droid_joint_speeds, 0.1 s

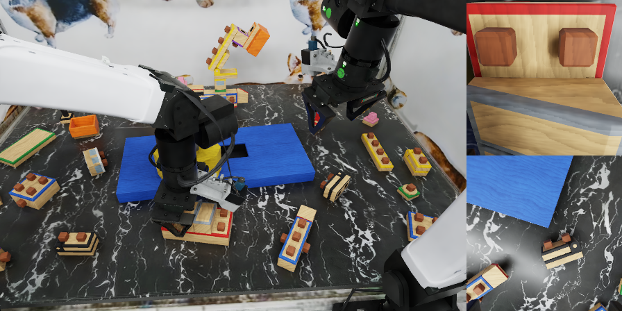R joints 10 85 84 -79 -2 -11, 283 -244 185, 15 6 -99, 40 -91 1, 83. L joints -54 107 77 -61 -1 47, 194 34 49, -1 2 -100, -98 19 1, 82. Camera -158 -35 505, 74 -4 -67, -6 -100 0

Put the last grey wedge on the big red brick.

[-0.13, -0.09, -0.14, 0.09, -0.11, -0.22, 0.09, 0.00, -0.02, 0.05, -0.06, 0.00, 0.00, 0.09]
